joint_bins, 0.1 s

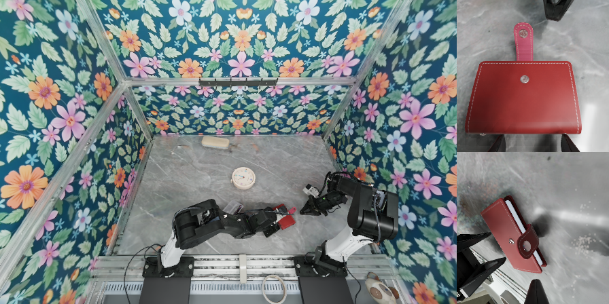R joints -20 97 50 -63 -35 -21, 209 -282 56, -8 64 -77, -13 -77 -62, 0. L joints -70 116 56 20 -4 -3, 177 -155 28, 32 -69 -65, -91 -41 -1, 49. Camera -110 62 911, 62 0 -78, 0 -100 0

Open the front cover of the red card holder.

128 136 130 126 127 112 0 128 128 129 128 128 128 135
